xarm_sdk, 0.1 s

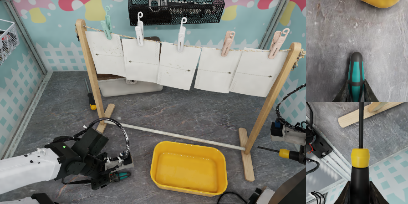R 116 -431 184, 4 -8 -100, 85 -52 8, 30. L 140 125 18, 8 -46 -88, -97 -22 2, 24. Camera -124 2 698, 67 -2 -75, -3 -100 0
right.set_servo_cartesian([116.4, -430.9, 184.2, 175.3, 2.8, 58.1])
right.set_gripper_position(271)
left.set_servo_cartesian([140.2, 124.8, 18.0, 178.4, -27.9, -76.4])
left.set_gripper_position(220)

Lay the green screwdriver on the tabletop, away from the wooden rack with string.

right.set_servo_cartesian([142.2, -490.3, 175.1, 175.9, 3.6, 56.2])
right.set_gripper_position(0)
left.set_servo_cartesian([142.7, 123.4, 19.0, 178.5, -28.0, -76.5])
left.set_gripper_position(0)
